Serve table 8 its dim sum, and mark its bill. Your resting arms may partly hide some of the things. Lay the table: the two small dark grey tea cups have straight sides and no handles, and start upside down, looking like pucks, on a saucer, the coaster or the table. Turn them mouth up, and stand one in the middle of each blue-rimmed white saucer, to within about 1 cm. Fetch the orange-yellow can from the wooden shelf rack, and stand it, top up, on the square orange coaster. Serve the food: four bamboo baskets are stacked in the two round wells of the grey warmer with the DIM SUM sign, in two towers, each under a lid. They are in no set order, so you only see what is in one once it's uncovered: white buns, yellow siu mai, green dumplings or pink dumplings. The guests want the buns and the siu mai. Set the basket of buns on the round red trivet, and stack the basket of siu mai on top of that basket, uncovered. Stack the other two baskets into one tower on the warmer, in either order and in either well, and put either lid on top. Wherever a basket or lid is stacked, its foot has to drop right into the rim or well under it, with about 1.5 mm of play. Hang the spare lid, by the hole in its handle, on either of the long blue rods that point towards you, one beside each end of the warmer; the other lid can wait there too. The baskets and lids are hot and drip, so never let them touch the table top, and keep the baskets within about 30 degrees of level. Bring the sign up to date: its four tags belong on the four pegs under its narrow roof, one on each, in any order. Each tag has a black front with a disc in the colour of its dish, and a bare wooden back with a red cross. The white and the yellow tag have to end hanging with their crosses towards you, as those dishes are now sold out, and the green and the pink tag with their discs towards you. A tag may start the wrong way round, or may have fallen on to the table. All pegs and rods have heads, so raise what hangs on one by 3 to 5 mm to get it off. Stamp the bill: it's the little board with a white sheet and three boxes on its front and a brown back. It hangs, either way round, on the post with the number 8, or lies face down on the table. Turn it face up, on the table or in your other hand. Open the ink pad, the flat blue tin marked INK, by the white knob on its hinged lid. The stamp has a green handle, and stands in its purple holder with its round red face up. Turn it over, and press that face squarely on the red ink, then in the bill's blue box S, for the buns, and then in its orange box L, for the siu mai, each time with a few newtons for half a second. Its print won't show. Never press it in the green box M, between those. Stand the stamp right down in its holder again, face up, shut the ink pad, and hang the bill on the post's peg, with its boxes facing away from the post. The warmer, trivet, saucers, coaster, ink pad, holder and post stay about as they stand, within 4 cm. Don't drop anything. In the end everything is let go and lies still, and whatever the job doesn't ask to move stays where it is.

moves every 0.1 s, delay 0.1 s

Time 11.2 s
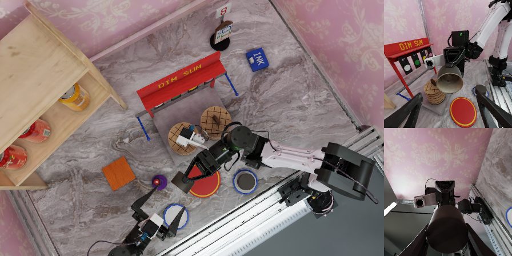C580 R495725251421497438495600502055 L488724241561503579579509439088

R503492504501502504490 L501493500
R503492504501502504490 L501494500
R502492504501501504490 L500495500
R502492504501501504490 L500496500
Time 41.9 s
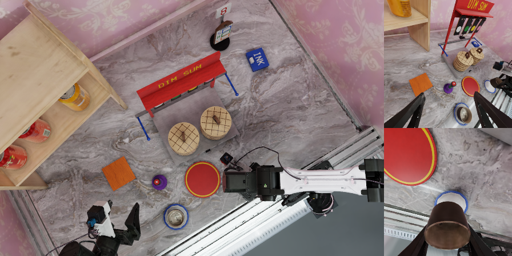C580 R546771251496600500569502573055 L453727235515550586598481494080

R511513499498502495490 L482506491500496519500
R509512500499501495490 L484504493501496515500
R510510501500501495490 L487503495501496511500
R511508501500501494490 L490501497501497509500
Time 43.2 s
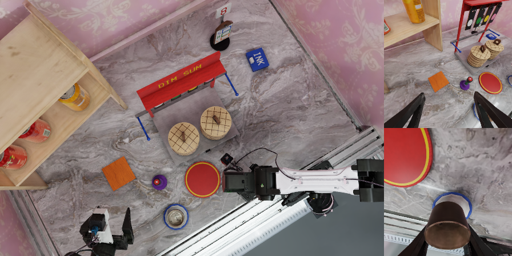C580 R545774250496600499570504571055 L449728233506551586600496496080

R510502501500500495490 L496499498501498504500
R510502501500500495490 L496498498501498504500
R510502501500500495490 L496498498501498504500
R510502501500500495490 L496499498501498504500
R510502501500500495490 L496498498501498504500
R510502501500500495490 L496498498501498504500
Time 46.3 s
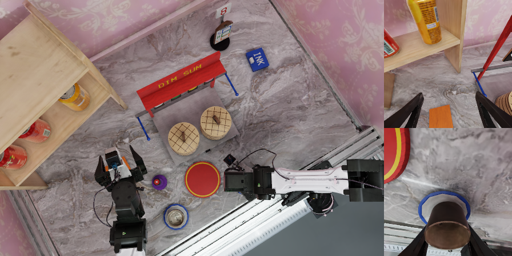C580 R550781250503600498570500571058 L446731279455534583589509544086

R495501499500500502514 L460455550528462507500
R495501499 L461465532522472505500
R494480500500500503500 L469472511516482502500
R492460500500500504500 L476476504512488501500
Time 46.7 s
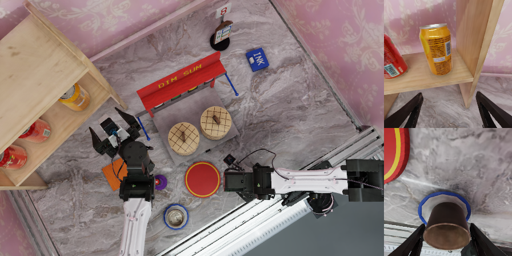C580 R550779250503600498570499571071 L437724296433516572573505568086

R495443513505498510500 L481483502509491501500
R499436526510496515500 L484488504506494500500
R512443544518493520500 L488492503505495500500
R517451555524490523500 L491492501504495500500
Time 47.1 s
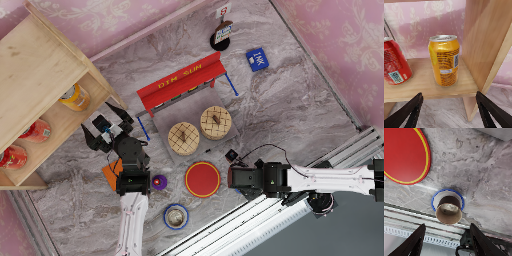C580 R548763256487599504570507571071 L433723297430513570571503570086

R515452560527488526500 L495492500504496500500
R514453561528486527500 L496492500504497500500
R508453557528484526505 L496492499504497500500
R502452553528482526505 L496493499504497500500
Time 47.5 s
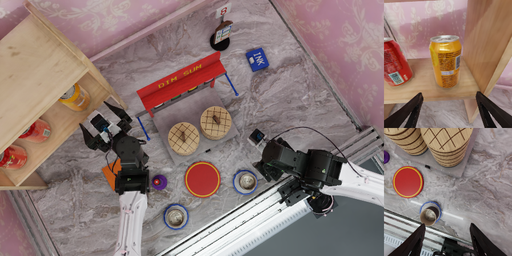C580 R557748275460587527567508574073 L433722298430513570571503570086

R495452546527479526506 L496493499504497500500
R490451543527477526500 L496493499504496500500
R486454534525477524500 L496493499503496500500
R483456526523477522500 L496493499503496500500
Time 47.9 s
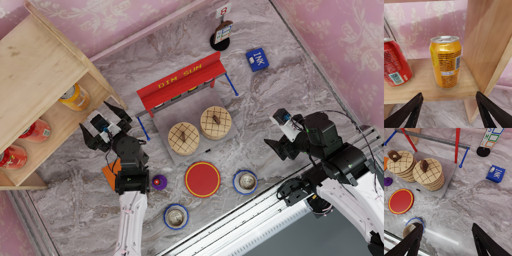C580 R563738291443571542564506577078 L433722298430513570571502570086

R481464516519479517500 L495493499503497500500
R483470511516483513500 L496494499503497500500
R486473509515487511500 L496494499503496500500
R489474509514490510500 L496494499503496500500
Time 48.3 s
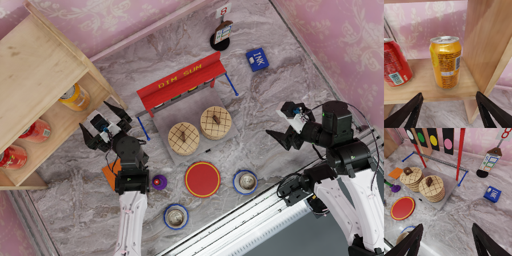C580 R560733295430560540553505585078 L433722298430513570571502570086

R491478508512492508500 L496494499503497500500
R492482506509494506500 L496494499503497500500
R493485504508495504500 L496494499503496500500
R494486504508496504500 L496494499503497500500
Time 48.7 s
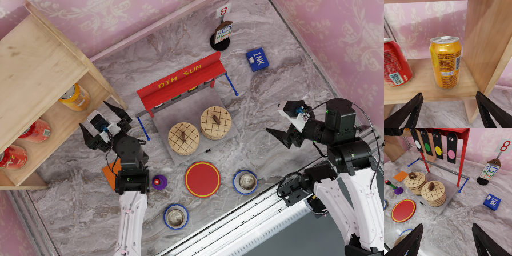C580 R560731296427555539549504587078 L433722298430513570571502570086

R494486505508496503500 L496494499503497500500
R495486505507497503500 L496494499503497500500
R495486505507497503500 L496494499503496500500
R495486505507497503500 L496494499503497500500
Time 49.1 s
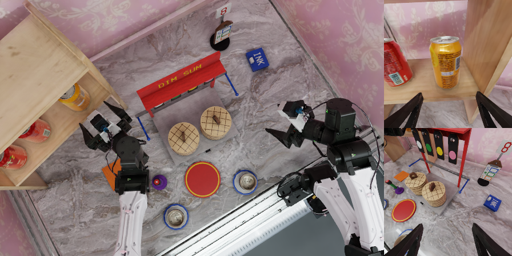C580 R559731296426555539549504587078 L433722298430513570571502570086

R495486504507497503500 L496494499503497500500
R495486504507498504500 L496495499503497500500
R495486505507498504500 L496495499503497500500
R495486505507498504500 L496495499503497500500
R495486504507498503500 L496495499503497500500
R495486504507498503500 L496495498503497500500
R495486504507498503500 L496496498502497500500
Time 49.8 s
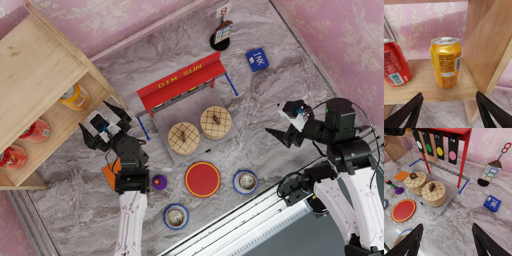C580 R559731296426555539549503587078 L433722298430512570571502571086

R496486504507498503500 L497496499502497500500
R496486504507498503500 L497496499502497500500
R495486504507498503500 L497496499502497500500
R495486504507498503500 L497496499
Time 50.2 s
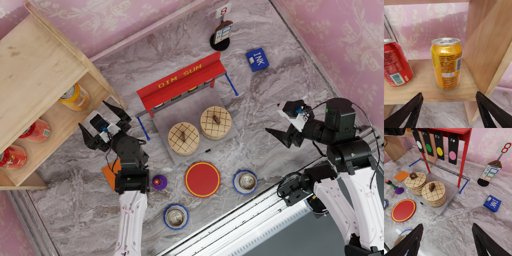C580 R559731296426555539549503587078 L432721298429512569570502571086

R495486504507498503500 L497496499
R496486504507498503500 L498496499
R496486504507498503500 L498496499
R495486504506498503500 L498497499
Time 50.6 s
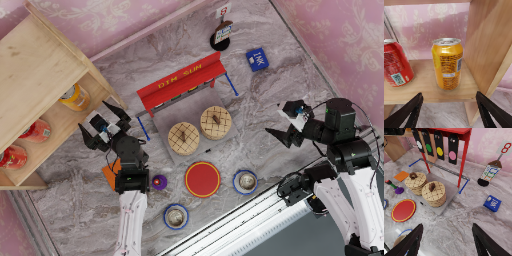C580 R559731296426555539549503587078 L432721297429511569570501572086

R495487504506498503500 L498498499
R495486504507498503500 L499498500
R495487504507498503500 L488500510501500500500
R496486504507498503500 L477501521
R496486504507498503500 L469505528499500500500
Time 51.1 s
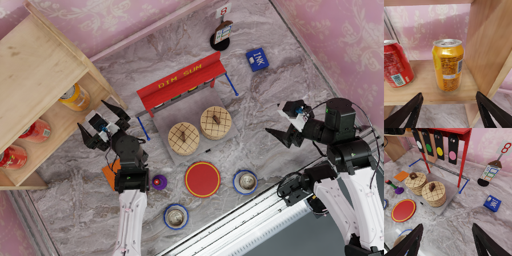C580 R559731296426555539549503587078 L429721300427511568568500573086

R495486504506498503500 L468509529497501500500
R495486504506498503500 L477508525497503500500
R495486504507498503500 L483506522497503500500
R496486504507498503500 L490505516497503500500
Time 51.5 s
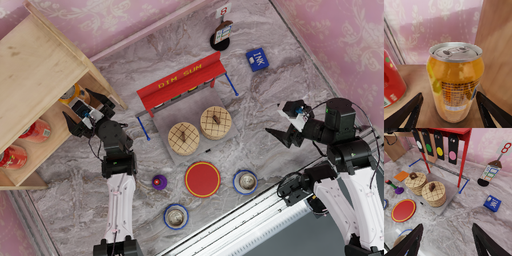C580 R559731296426555539549503587078 L419723308426511567567500574086

R496486504507498503500 L493504513497503500500
R495486504506498503500 L496505507497502500500
R495486504506498503500 L498505504497502500500
R495486504507498503500 L500503502498501500466
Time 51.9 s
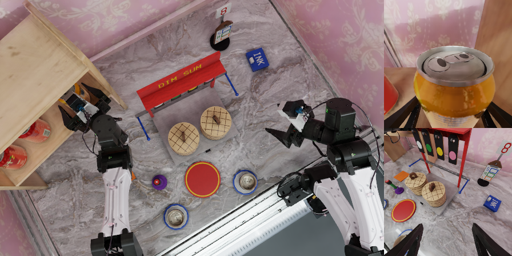C580 R559731296426555539549503587078 L417723311427511568568499573086

R495486504507498503500 L500500501500501500466
R495486504507498503500 L500501501500500500482
R496486504507498503500 L499501501500500500487
R496486504507498503500 L500501501500500500487
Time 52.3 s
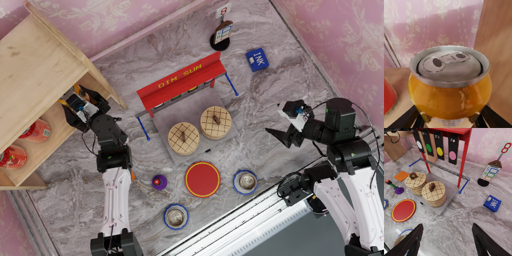C580 R559731296426555539549503587078 L417723311428511568569499573066

R496487504506498503500 L500501501500500501487
R496488503505498503500
R496488503505498503500
R496488502505498503500
R496489503505498503500
R496489503505498503500
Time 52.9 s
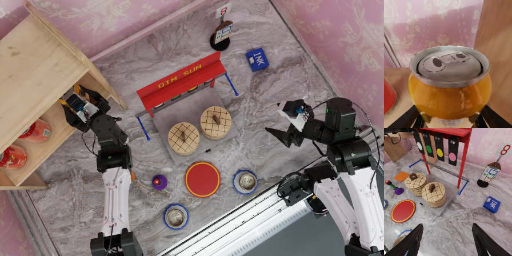C580 R559731296426554539548502588078 L417723311428511568569499573066

R496489503505498503500
R497489503505498503500
R497489502505498502500
R497491502504499502500
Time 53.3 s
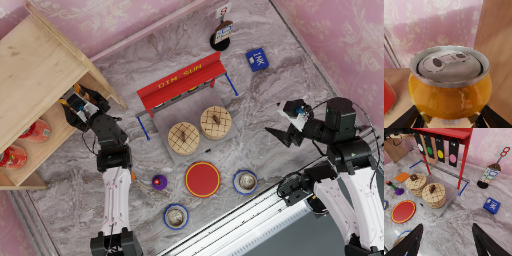C580 R559730297425553539548502588078 L417723311428510569569499573066

R498491502504499502500
R498492502504499501500
R498492502504499501500
R498492502504499501500
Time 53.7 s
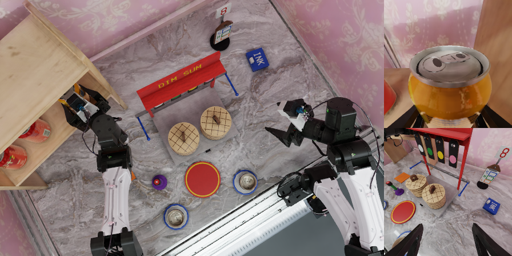C580 R559730297425553540548502588078 L417723311428510569569499572066

R498492502504499501500
R498492502504499501500
R498492502504499501500
R498493502503499501500
R499494501503499501500
R499494500
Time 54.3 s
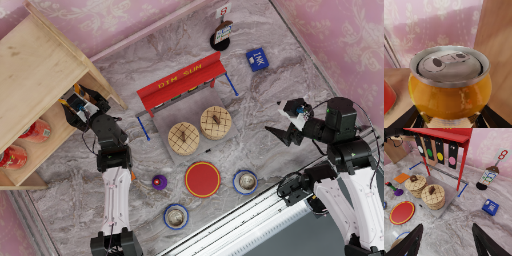C580 R558729297425552540548501588078 L417723311428510569569499572066

R499495500
R499496499
R499496500
R499496499 L500486497501500500490
R499496500 L500472496
R499496499 L510473488
R499496499 L520476479499500500490
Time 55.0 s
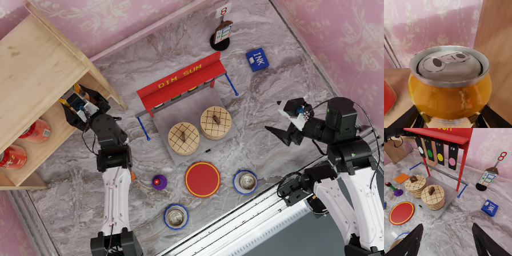C580 R558729297424551541547500588078 L417723311428512568569501573066

R499496499 L532475466502499500490
R499496500 L542473459505500500490
R499496500 L546477455506503500490
R500496500 L545480453507505500490
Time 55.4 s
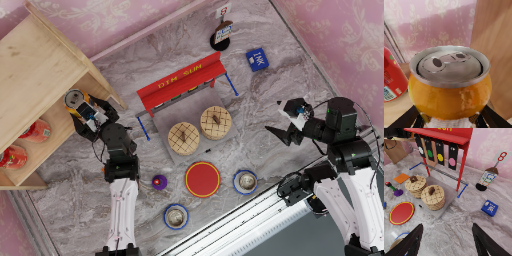C580 R558729297424551541547500588078 L428722301429514569570504571066

R500497500 L530495454507517500490
R500497499 L517507457508528500490
R499498499 L509503464512536500490
R499498499 L507489473518539499490
